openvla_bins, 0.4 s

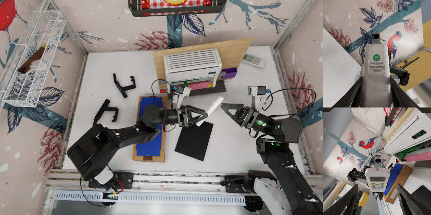R 223 1 613, -90 -41 14, 21 -13 97, 80. L 154 24 633, 96 -8 -25, -24 12 -96, 55. Camera 853, -8 -39 -92

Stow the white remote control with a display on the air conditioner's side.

120 124 130 128 128 128 218 128 128 128 128 128 128 38
